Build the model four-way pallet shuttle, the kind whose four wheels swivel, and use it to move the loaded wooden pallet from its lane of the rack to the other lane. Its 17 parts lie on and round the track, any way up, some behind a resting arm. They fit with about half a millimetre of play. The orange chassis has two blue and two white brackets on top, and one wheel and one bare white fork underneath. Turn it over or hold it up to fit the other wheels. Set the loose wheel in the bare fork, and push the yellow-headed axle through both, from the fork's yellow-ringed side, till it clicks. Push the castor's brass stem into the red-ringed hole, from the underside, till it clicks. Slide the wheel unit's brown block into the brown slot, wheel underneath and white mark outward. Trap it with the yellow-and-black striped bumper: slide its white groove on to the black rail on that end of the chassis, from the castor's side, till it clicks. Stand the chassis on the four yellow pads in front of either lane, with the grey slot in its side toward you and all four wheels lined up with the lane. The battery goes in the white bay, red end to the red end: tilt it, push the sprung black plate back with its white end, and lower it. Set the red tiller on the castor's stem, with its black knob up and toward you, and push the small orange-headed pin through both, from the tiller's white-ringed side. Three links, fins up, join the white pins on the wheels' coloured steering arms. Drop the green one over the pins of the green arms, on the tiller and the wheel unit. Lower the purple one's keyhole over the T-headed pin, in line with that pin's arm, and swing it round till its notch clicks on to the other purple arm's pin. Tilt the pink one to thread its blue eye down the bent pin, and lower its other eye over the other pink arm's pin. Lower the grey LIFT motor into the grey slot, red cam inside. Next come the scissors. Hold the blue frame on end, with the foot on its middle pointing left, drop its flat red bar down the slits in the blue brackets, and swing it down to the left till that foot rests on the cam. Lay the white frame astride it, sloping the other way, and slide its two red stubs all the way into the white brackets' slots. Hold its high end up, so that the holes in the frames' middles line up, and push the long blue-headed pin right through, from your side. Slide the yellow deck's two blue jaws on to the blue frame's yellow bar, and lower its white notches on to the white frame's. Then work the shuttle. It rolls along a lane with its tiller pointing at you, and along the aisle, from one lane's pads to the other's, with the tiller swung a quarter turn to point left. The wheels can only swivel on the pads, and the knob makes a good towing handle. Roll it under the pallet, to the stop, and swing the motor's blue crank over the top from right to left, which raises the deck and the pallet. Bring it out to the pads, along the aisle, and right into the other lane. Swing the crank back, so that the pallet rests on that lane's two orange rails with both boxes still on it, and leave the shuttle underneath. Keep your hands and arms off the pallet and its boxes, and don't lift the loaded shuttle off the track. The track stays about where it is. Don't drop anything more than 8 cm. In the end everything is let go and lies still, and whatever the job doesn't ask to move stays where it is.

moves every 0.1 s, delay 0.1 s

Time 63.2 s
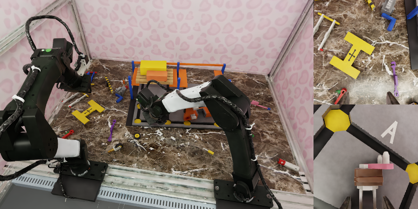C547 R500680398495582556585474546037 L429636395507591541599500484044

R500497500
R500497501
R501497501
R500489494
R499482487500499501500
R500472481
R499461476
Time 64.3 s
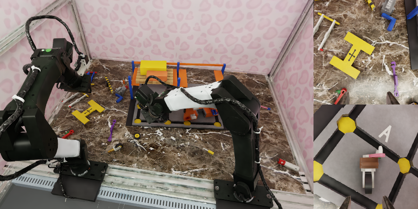C547 R500671393493582557585475547037 L429636395507591541599500484044

R505498495
R504498495
R503497496
R501496497
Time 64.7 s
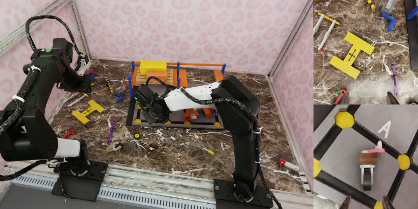C547 R501672392495583556585474546037 L429636395507591541599500484044

R499494499
R499496499
hold
hold
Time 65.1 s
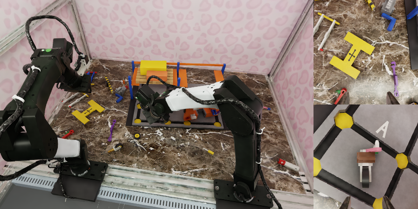C547 R501670392494582557585475546037 L429636395507591541599500484044

hold
hold
hold
R506490496 L512498508500506500520
R512479491 L524496515501512500520
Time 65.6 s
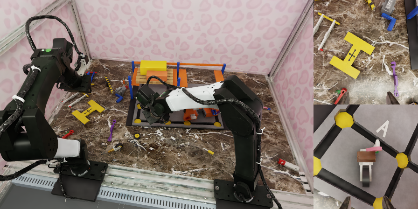C547 R501670392494582556585475546037 L429636395507591541599500483049

R519468486 L534494521501516500511
R522462484 L537487525504517500500
R523466482 L536483526506516500500
R529473483498501497500 L537485523506516499500
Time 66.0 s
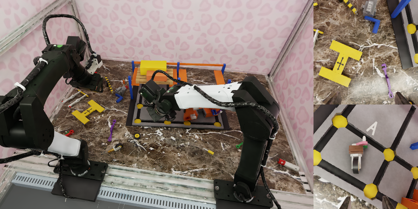C547 R506659388492581558586476545037 L439637400513592537595499468064

R534479485496502496500 L539487521505517499500
R538481487496502496500 L541487520505518499500
R529489491496502497500 L530487515505513499500
R532492496495503497500 L532488513505513499500
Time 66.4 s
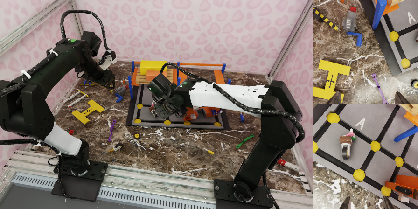C547 R515649383493581558586475544037 L451637405519592535588499453064

R535495499494504497500 L536488511505514498500
R542495500493504498500 L545489512505517498500
R532496499494502499500 L535490510504514498500
R530498499494502500500 L535490508504513498500
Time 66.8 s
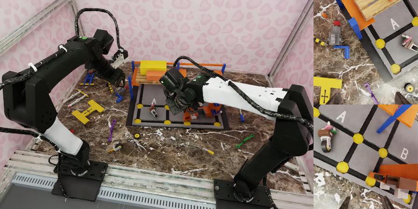C547 R527645384499582557589475538037 L462636407525591533581499441064

R531501500493503500500 L538489507505514498500
R538502501492504500500 L545489506505516498500
R530502501493503500500 L536490505504514498500
R529501500493503501500 L536491504504513498500
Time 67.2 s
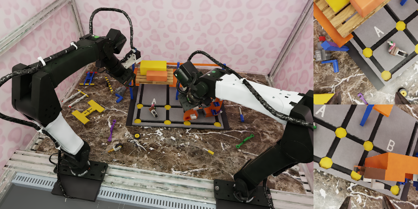C547 R538643385503584554592476532037 L474637408530591530572499431064

R530503499493503502500 L539491501504513497500
R536502499492504503500 L546492500505515497500
R529502499494503503500 L537492500504513497500
R527502497494502503500 L536492499504512497500
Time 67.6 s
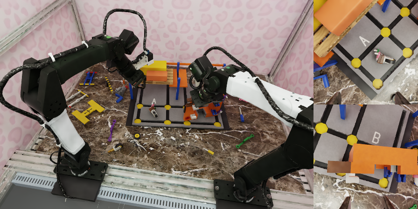C547 R550642386506586551595479525037 L486637407534590526563499422064

R528503495493503504500 L539491497504513497500
R535503494493504504500 L545492495504515497500
R527502495494503504500 L537492496504513497500
R524502492494502504500 L535493494503512497500
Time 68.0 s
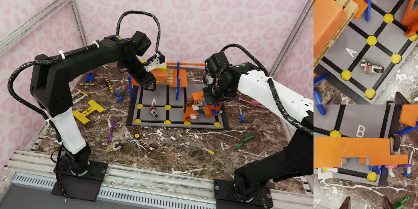C547 R562641386508588548597482517037 L497638405538590523553499415064

R526502490494503505500 L537493492504512497500
R533502488494505506500 L545493489504514496500
R526502490495503505500 L537493491503512496500
R522502487496502506500 L535494490503512496500
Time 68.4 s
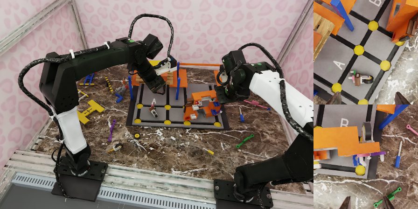C547 R573639383510589545599485508037 L508639401541589519543499410064

R522502485496503506500 L537493489503512496500
R529501482496505507500 L543494485504514496500
R522501487496503506500 L537494487503512497500
R519501485497503507500 L536494489503511497500
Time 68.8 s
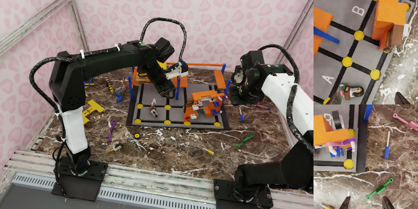C547 R584638379511590543599488499037 L518641396543589514533499405064

R518502483497503507500 L536493493503510496500
R518501482498503508500 L537493493502509496500
R513501486498502507500 L530493493502508497500
R506502489498500507500 L525492499502506497500
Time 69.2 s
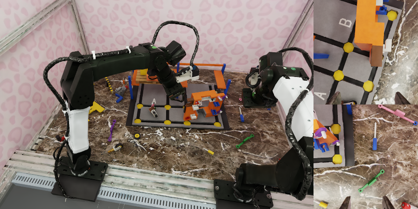C547 R593637373512590541599492490037 L528642393545588512525500403064

R504503490498499506500 L521491506502504497500
R504503491499500506500 L519491508501503498500
R504502492500500506500 L516493506501503499500
R501503495500499505500 L511495503500503499500
